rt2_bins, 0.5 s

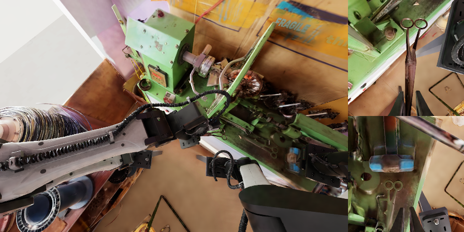R 52 -429 215, -8 -23 -97, -96 27 1, 8. L 119 -62 203, 2 -52 -86, -94 -30 16, 17. Camera 57 -2 666, 28 8 -96, 10 -99 -5

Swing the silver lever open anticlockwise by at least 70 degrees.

0 107 113 112 111 130 107 234 136 173 125 143 138 155 226
